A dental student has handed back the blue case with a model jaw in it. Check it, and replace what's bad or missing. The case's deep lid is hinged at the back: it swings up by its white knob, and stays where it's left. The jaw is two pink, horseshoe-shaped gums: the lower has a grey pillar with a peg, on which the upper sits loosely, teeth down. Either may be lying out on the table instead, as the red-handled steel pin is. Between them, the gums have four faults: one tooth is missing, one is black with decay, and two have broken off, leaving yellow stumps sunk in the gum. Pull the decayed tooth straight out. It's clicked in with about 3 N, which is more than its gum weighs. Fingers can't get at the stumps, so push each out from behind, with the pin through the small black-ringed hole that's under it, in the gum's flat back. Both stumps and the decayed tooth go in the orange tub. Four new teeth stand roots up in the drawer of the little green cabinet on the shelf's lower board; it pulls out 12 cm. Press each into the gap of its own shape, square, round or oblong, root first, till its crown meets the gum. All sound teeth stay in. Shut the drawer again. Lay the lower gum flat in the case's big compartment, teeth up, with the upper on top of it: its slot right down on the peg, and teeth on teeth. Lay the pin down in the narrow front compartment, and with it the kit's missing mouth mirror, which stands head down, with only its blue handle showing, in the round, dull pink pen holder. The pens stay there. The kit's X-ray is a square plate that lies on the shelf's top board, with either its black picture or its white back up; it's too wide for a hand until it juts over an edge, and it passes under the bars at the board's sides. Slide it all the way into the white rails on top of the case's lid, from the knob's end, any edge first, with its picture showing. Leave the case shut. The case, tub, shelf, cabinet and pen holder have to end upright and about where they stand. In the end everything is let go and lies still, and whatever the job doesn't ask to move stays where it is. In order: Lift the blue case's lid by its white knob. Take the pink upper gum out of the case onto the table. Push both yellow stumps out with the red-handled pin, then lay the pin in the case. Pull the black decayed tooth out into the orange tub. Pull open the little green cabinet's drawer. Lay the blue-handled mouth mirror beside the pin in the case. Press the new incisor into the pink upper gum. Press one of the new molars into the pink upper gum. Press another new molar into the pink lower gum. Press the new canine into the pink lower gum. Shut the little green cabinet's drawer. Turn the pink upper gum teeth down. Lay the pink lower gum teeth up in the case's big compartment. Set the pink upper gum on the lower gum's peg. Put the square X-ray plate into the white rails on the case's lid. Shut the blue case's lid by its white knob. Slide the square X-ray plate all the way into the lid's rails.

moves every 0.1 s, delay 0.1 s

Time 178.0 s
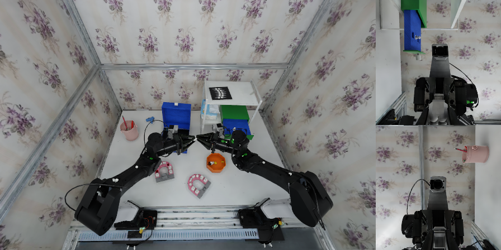C550 R514649356406505535503600495013 L512650355593502537500400504019

hold
R500501500500500500518
R500501500500500500518
R500501500500500500512
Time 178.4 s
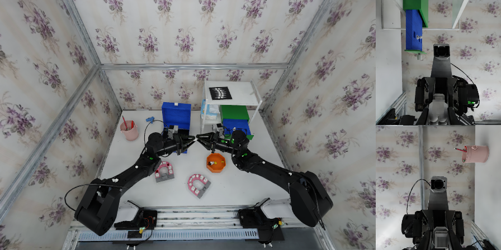C550 R514649356406505535504600495029 L512651355593504537501400506019

L500496500503500498500
L500495500503500498500
L499495500503500498500
R514500496500501500500 L499497500
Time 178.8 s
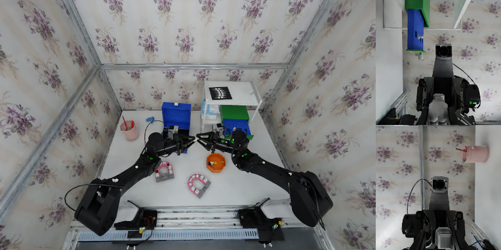C550 R514649356406505535503600495030 L512651355593502537501400505019

R528499492501502499500
R539491497504509492500 L490504497499499502500
R543481505507515485500 L480508493497497504500
R541483513508519476500 L469519489493492513500
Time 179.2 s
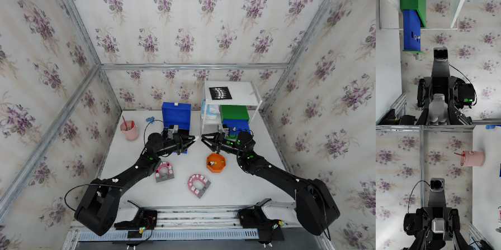C550 R523646354409507541507600499030 L511650355593502537501400504019

R541489521507522470500 L462528488490486521500
R544503525504523465500 L460539488487484529500
R547514525501523461500 L458552491483483534500
R549520522500521458496 L455558493480485538500
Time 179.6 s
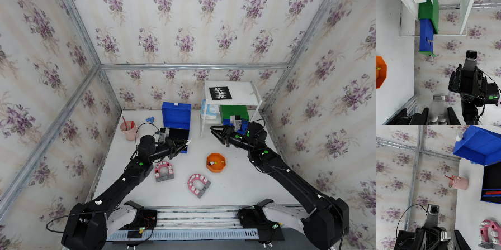C550 R533638361424523560534594506030 L500654350585521548519402509019

R550522521499519456500 L453556492479487540500
R550527520498516454500 L453553487479491542500
R551531519496514452500 L452551483479494542500
R552533517494511451500 L452551481478498543500
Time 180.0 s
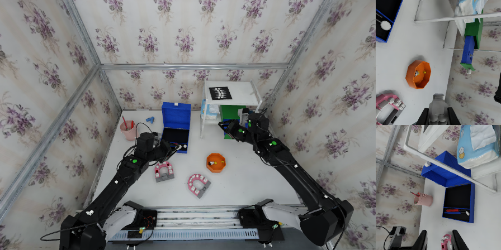C550 R545641369448547572568573501027 L489666350566556551549417526019

R553532515493509451500 L450552479477501543500
R552532513492507453500 L450548477476505542500
R550531511491505454500 L449544475475507541500
R546530509491503458500 L451539474475510538500
